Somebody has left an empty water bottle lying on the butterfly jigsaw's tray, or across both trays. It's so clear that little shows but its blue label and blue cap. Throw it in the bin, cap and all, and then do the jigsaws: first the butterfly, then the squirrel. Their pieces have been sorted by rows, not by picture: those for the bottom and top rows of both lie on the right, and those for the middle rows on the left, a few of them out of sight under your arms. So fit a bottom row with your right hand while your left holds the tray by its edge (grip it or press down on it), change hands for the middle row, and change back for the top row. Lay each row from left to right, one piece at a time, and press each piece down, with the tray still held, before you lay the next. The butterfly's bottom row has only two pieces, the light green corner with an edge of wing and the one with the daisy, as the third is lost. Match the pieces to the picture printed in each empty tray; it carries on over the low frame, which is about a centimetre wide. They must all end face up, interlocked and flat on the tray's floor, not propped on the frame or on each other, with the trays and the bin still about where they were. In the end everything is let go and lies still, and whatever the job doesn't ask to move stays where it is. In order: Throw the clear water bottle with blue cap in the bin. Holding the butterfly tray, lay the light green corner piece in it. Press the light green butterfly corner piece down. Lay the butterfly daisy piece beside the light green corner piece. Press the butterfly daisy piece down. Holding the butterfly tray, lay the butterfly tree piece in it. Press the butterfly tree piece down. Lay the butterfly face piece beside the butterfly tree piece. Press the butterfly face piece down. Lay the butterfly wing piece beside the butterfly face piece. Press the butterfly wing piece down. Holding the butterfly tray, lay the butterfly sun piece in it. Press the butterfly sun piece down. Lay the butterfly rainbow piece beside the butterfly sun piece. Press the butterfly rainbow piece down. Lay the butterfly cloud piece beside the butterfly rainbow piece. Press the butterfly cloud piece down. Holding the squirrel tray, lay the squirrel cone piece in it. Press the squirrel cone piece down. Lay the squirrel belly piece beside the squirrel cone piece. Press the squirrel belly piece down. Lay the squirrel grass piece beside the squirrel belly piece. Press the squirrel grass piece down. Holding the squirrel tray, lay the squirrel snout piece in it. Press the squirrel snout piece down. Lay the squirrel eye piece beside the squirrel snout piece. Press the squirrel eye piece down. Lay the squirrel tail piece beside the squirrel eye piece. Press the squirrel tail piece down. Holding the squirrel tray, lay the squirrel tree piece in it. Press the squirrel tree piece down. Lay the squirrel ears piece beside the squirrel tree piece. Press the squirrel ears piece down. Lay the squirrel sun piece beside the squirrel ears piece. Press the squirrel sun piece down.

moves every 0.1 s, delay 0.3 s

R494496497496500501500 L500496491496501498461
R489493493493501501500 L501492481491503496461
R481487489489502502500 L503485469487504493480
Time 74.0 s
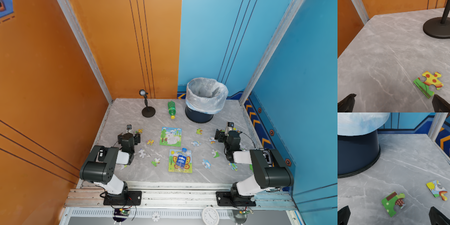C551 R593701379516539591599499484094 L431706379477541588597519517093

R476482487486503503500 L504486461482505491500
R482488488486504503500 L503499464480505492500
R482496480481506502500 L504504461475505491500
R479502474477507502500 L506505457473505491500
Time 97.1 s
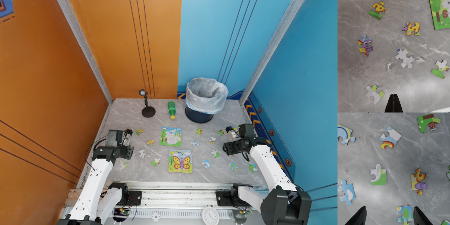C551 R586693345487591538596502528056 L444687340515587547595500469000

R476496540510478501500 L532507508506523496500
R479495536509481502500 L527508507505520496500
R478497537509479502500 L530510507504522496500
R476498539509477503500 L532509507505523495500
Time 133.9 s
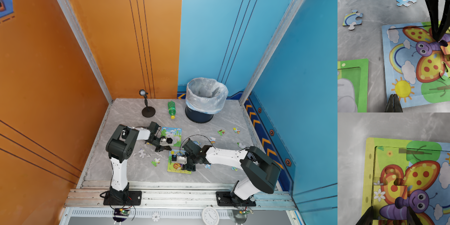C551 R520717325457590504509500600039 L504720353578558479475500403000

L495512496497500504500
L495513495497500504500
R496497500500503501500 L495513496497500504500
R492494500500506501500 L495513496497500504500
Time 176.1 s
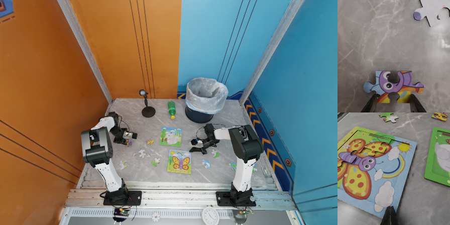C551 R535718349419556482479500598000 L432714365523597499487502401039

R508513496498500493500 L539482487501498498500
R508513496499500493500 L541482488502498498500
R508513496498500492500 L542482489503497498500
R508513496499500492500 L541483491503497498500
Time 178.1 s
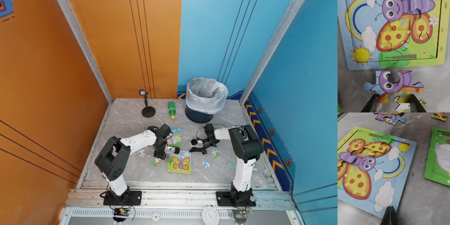C551 R535718349419556482479500598000 L496713339521597492483495402039

R508513496498500493500 L531489505504496495500
R508513496499500493500 L528489505504497495500
R508513496498500492500 L529490506504498495500
R508513496498500492500 L527490505503499495500
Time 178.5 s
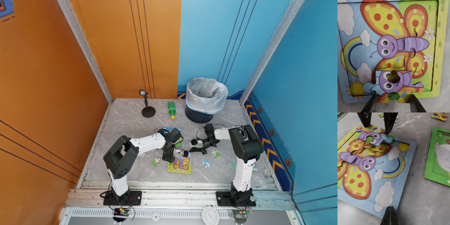C551 R535718349419556482479500598000 L506716335521597492483495402039

R508513496499500493500 L521492506503499495500
R508513496498500492500 L516493507504498495500
R507513496498500492500 L514494507504499495500
R508513496499500492500 L513495506504499496500
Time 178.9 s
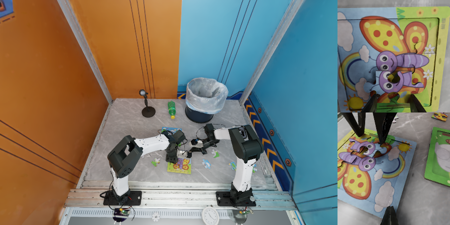C551 R535718349419556482479500598000 L510717335521597492485495401039

R508513496499500493500 L510498504503500496500
R508513496499500493500 L508500503502500497500
R508513496499500492500 L507499502502500497500
R508513496498500492500 L508496503502500497500
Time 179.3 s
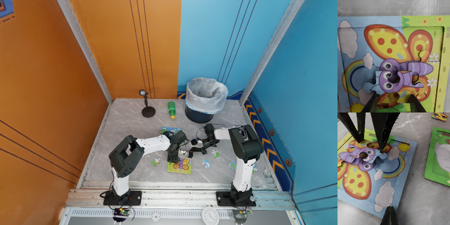C551 R535718349419556482479500598000 L512718335523597494486497401039

R508513496498500493500 L507494503502500497500
R508513496499500493500 L507493503502500497500
R508513496499500492500 L507492503502500497500
R508513496498500492500 L506493503502500497500
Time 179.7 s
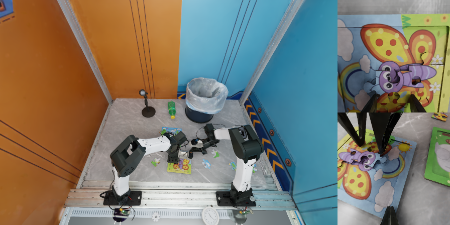C551 R535718349419556482479500598000 L512720335523597494486497401039

R508513496498500492500 L506493503502500497500
R508513496499500493500 L506493503502500497500
R508513496499500493500 L505493502
R508513496498500492500 L504493502
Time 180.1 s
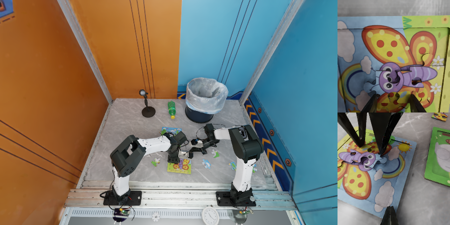C551 R535718349419556482479500598000 L513720335523597494486497401039

R508513496498500492500 L503493502
R508513496499500492500 L503494502
R508513496499500492500 L503494502
R508513496498500493500 L502494502
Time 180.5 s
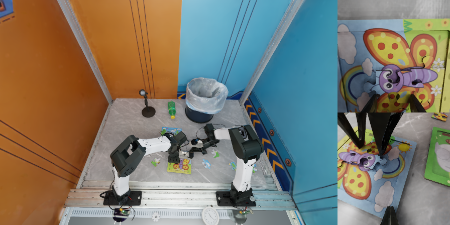C551 R535718349419556482479500598000 L513720336524597495486498401039

R508513496498500493500 L502494502
R508513496499500492500 L502496501
R508513496499500492500 L501498501
R508513496498500493500
R508513496498500493500
R508513496499500492500 L500500501500499500500
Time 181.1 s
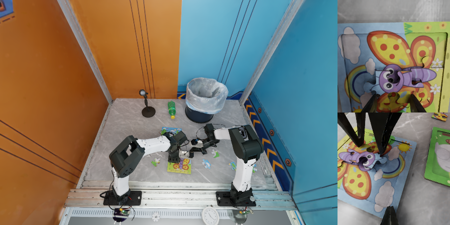C551 R535718349419556482479500598000 L514719336525597496486499401039

R508513496499500492500 L498501501
R508513496498500492500 L498502501
R508513496498500492500 L499503501
R508513496499500492500 L499504500
R508513496499500492500 L499505499
R508513496499500493500 L498505499
R508513496499500492500 L498506499
R508513496498500492500 L497507498
R508513496498500492500 L497507498
